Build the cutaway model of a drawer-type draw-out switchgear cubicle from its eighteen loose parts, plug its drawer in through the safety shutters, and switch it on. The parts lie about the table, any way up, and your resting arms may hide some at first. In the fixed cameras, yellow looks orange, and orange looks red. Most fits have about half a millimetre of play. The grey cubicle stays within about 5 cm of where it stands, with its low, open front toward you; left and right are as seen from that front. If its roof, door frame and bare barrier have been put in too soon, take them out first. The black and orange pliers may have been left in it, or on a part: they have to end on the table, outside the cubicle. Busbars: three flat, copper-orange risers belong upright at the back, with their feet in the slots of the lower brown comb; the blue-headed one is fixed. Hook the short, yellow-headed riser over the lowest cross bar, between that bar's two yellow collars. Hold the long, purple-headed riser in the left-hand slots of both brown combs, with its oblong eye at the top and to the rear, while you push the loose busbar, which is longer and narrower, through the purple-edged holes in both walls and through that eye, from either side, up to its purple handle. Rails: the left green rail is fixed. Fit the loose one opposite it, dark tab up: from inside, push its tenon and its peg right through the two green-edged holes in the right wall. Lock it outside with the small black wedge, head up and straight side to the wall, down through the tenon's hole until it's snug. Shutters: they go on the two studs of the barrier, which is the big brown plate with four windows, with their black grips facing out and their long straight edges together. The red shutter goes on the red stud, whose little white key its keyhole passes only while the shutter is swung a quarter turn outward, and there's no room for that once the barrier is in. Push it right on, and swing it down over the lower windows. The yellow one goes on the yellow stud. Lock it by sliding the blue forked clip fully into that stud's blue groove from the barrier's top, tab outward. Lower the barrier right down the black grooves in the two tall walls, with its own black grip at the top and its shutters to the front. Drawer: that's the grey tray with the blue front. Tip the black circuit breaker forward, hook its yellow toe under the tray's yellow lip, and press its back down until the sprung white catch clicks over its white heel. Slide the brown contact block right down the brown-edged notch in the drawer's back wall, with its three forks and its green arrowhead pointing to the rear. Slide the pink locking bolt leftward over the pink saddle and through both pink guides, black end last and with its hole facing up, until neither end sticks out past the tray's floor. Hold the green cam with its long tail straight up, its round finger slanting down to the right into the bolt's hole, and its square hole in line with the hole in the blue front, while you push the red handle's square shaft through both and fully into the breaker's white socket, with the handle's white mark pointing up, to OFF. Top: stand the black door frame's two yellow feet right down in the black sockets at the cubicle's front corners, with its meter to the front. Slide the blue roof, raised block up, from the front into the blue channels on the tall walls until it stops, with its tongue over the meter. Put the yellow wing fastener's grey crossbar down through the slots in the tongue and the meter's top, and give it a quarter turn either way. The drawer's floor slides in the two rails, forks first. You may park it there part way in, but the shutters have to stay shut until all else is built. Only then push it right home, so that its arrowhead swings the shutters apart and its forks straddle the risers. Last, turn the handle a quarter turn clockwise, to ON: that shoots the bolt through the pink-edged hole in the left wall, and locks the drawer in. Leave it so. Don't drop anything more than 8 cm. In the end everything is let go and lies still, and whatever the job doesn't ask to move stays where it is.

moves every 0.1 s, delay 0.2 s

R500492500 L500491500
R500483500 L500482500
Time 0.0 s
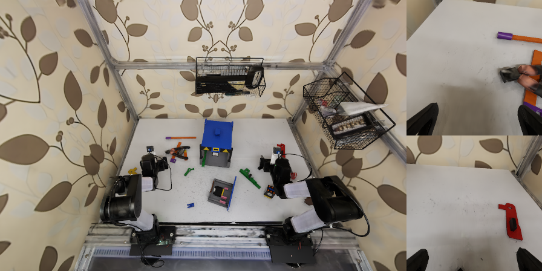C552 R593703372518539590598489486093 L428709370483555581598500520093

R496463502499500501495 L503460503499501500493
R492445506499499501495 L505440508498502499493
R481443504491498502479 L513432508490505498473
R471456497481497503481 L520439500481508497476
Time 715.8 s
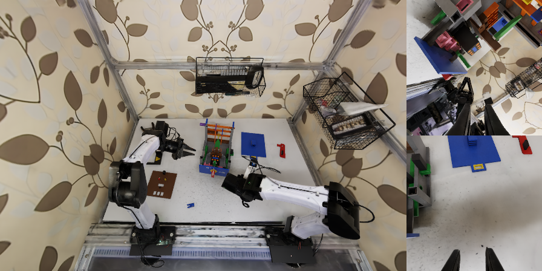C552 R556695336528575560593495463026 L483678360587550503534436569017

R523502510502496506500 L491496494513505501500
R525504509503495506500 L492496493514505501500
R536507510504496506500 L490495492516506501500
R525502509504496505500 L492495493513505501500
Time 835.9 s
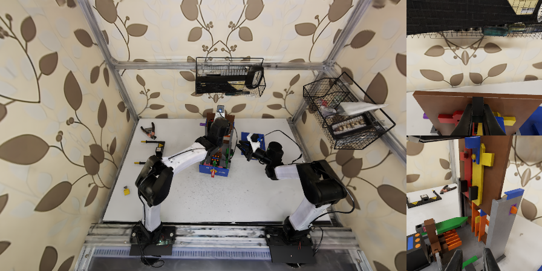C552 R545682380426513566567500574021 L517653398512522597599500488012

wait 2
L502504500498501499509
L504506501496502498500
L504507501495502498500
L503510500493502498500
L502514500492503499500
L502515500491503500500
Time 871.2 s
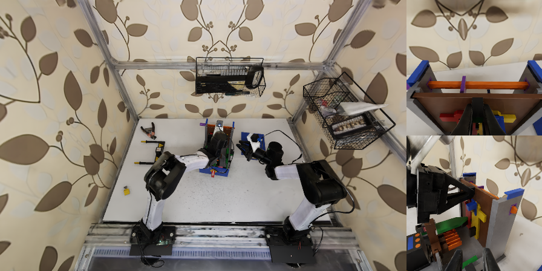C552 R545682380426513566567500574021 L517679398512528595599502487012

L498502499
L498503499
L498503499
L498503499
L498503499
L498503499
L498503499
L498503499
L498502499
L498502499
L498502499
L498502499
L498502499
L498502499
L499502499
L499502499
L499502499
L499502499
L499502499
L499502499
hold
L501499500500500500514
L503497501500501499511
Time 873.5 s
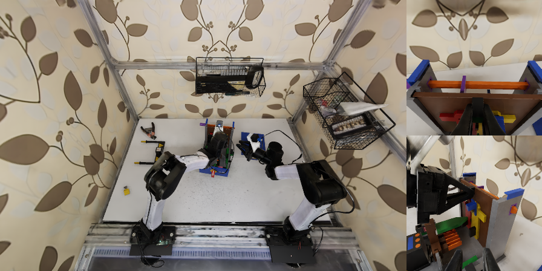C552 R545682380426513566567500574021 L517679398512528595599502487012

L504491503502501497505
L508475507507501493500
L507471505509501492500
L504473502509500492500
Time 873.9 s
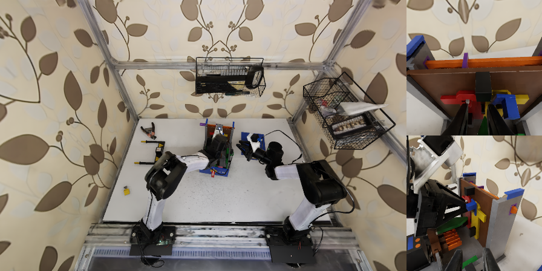C552 R545682380426513566567500574021 L515687396509537592599509487023

L503471497509500492500
L503470493508500492500
L504471494507500493500
L506466492508501493500
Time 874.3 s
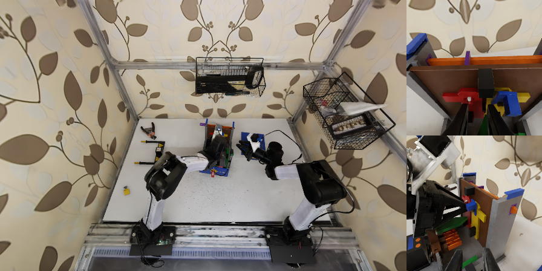C552 R545682380426513566567500574021 L514687394508536593599508488023

L508460489509502492500
L509461491509502492500
L510461497509502491500
L510460503509502491500
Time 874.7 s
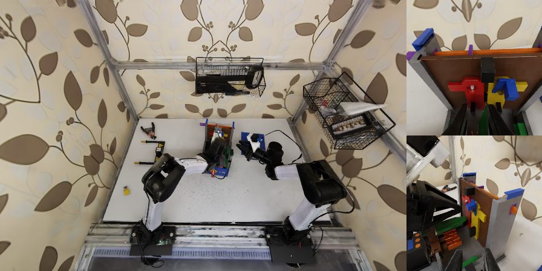C552 R545682380426513566567500574021 L514687390508537593599509488023

L509460504509501490500
L509460504509502490500
L509460504509502490500
L509461505510501490500
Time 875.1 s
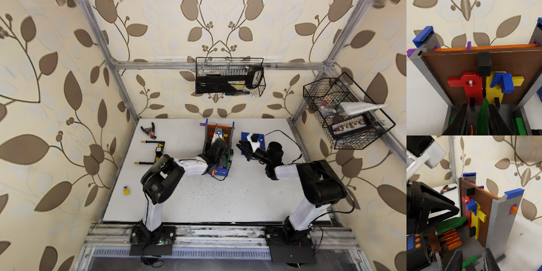C552 R545682380426513566567500574021 L514687389508537593599509488023

L509465505509501491500
L509472505508501492500
L507480504506501494500
L504486503504501496500
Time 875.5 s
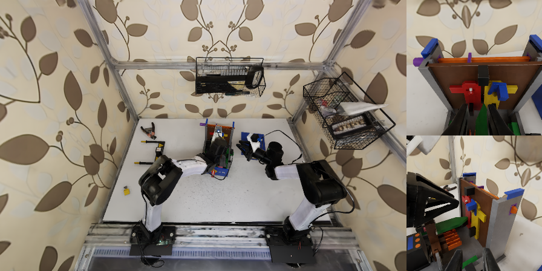C552 R545682380426513566567500574021 L515681390510532594599505488023

L503492502502501498500
L502496501
hold
L500502500
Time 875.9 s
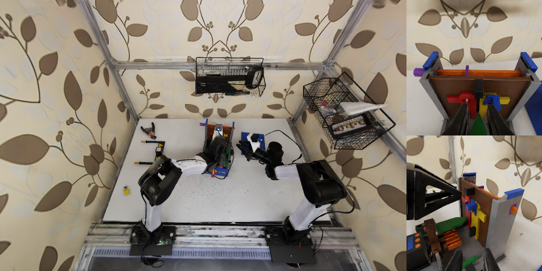C552 R545682380426513566567500574021 L516678390512528595599502487023

L499503500
L499503500
L499503500
L499503500
L499502500
L499502500
L499502500
L499502500
L499502500
L499502500
L505504501498500501500
L510505502496500500500
L509505502497500500500
L511512500495500501500
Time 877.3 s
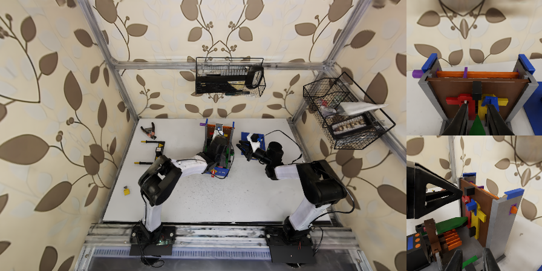C552 R545682380426513566567500574021 L516677391512528595599502487023

L510522498493500502500
L510524498493500502500
L508526498493499502500
L506528497492499503500
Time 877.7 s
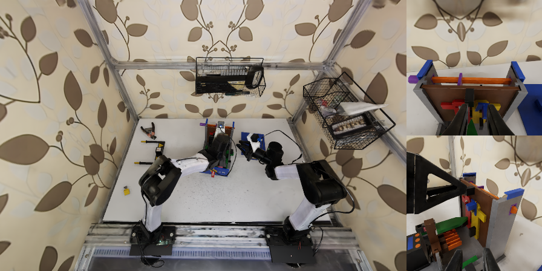C552 R545682380426513566567500574021 L519675391513529595599500486023

L506528497492499503500
L505526497493499503500
L504523498495499502500
L503521499496499502500
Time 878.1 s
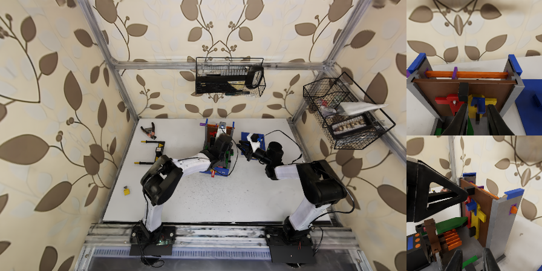C552 R545682380426513566567500574021 L521677390513534593599500486023

L502519500496499502500
L502518500497499502500
L502518500497499502500
L502517500497499502500
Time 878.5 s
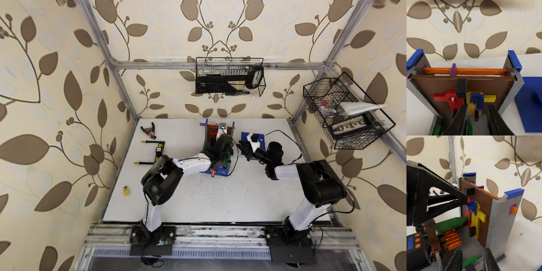C552 R545682380426513566567500574021 L521678390513535593599500486023

L502515500498499502500
L500508500
hold
L499498501
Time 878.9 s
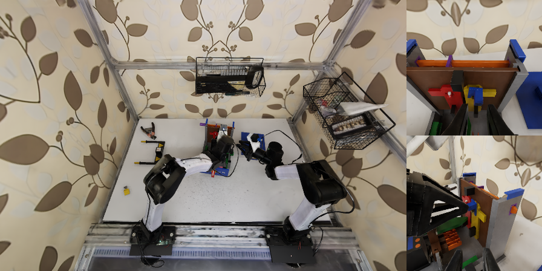C552 R545682380426513566567500574021 L522683390512538592599502486023

L499498501
L499498501
hold
hold
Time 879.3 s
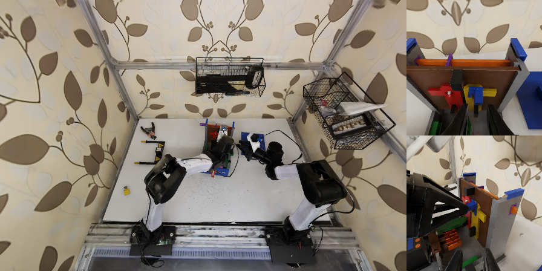C552 R545682380426513566567500574021 L522682390512537592599502487023

L500500503500501499500
L500501506
L499501509
L501501508499502499500
L501502509500503499500
L501502510500503499500
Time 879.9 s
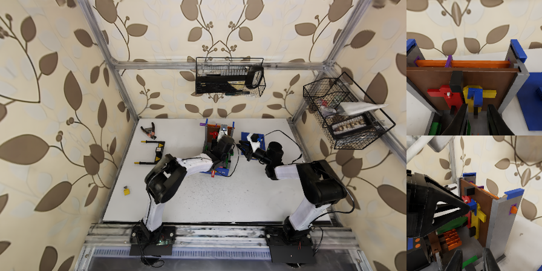C552 R545682380426513566567500574021 L522682391512537592599502487023

L502503508
L503503508
L503502508
L503501509
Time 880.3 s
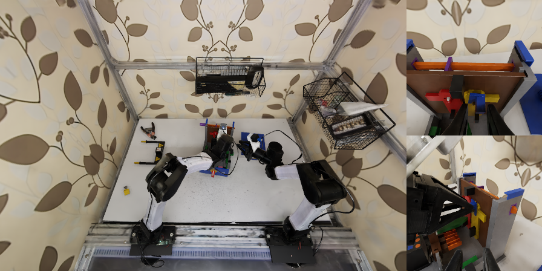C552 R545682380426513566567500574021 L522683393512538592599501487023

L502501509
L502501505500501500500
L501500501
hold
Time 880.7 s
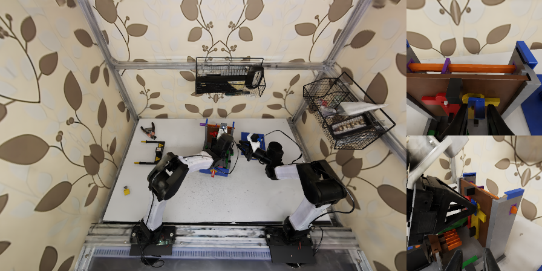C552 R545682380426513566567500574021 L522684394512538592599501487023

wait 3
L499501501500500500500
L498501501
L498501501500500500495
L498501501500500500495
L498501501500500500494
L498501501500500500494
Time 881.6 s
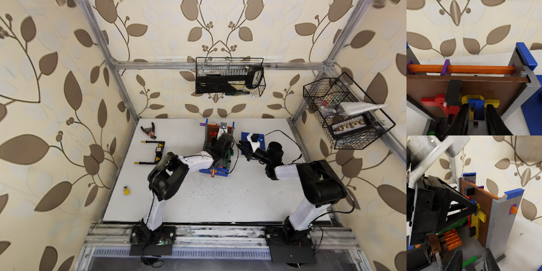C552 R545682380426513566567500574021 L522684394512538592599501487019

L498501501500500500494
L498501501500500500495
L499501500500500500495
hold
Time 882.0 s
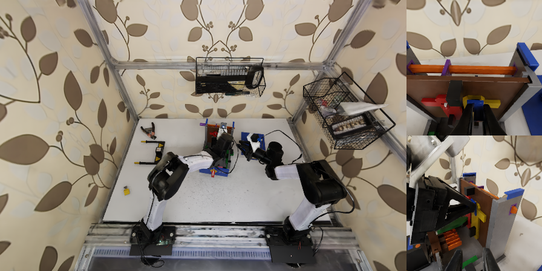C552 R545682380426513566567500574021 L522684395512538592599501487011

hold
hold
hold
L499502500
L499503500
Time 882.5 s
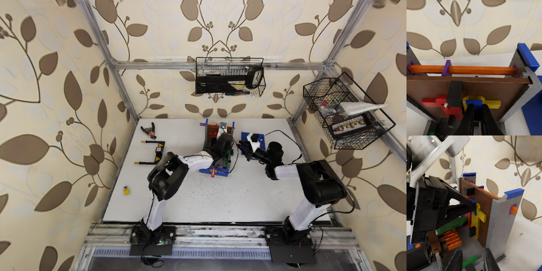C552 R545682380426513566567500574021 L522684395512537592599500487009

L499503500
L499503500
L499503500
L499503500
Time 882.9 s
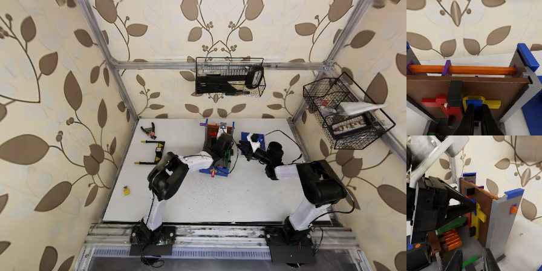C552 R545682380426513566567500574021 L522684395512537592599500487009

L499503500
L499503500
L499503500
L499503500
L499503500
L499503500
L499502500
L499502500
L499502500
L499502500
L499502500
L499502500
L500502500
L500502500
L499502500
L499502500
L500502500
L500502500
L500502500
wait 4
L502499499500501499511
L504496498499502497511
L504495498500502497507
L506488498501503496500
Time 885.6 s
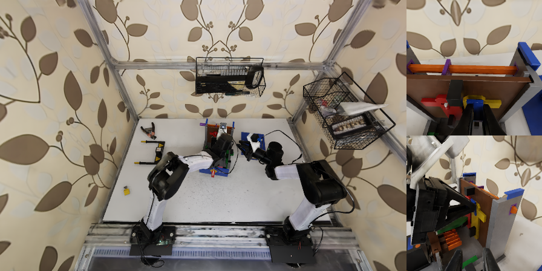C552 R545682380426513566567500574021 L521686395511539591599502487019

L508484494503502496500
L508483491503501496500
L508481487504501496500
L505478486504500496500
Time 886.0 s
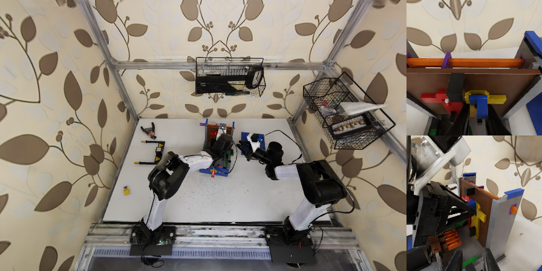C552 R545682380426513566567500574021 L521687395511541591599503486019

L505474485504500495500
L505473487504500495500
L503472488504500494500
L502472488505500494500
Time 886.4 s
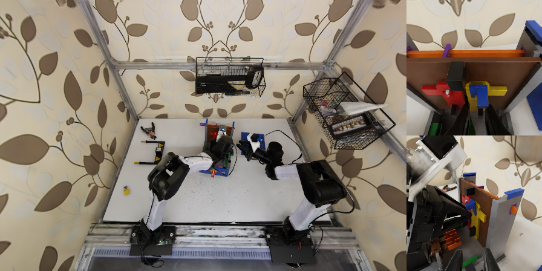C552 R545682380426513566567500574021 L521688392510542590599504487019

L501471486505500494500
L501471488505500494500
L503471491505500494500
L504471494505500494500
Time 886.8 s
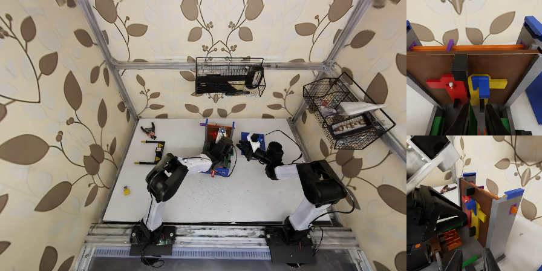C552 R545682380426513566567500574021 L519688390510542590599505487019

L505471494505500493500
L505471494505500493500
L505471494505500493500
L505472496505500494500
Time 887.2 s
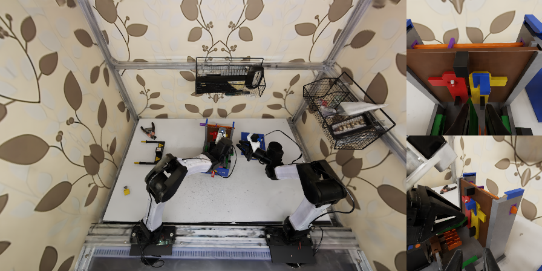C552 R545682380426513566567500574021 L519688389510542590599505487019

L503479499505500495500
L501489501503499497500
L501496502
hold
